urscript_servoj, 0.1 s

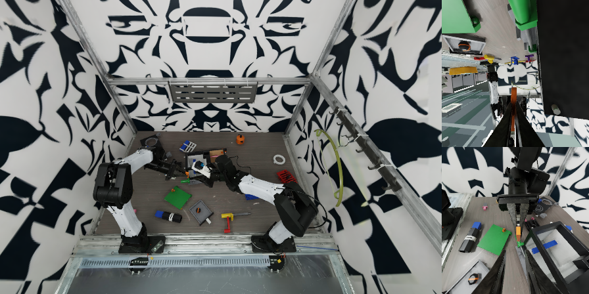R joints 43 89 52 11 -30 -21, 269 62 188, 23 89 -40, 97 -20 11, 30. L joints -5 107 71 -64 67 -71, 292 121 150, -14 -91 -38, 97 -21 14, 7. Camera -129 -46 891, 63 -2 -77, -1 -100 1
servoj([0.7480, 1.5576, 0.8989, 0.1952, -0.5188, -0.3659]) # right
rq_move(172) # right
servoj([-0.0838, 1.8649, 1.2435, -1.1160, 1.1692, -1.2374]) # left
rq_move(235) # left

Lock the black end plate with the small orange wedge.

servoj([0.7538, 1.5807, 0.9358, 0.2044, -0.5081, -0.3729]) # right
rq_move(171) # right
rq_move(255) # left
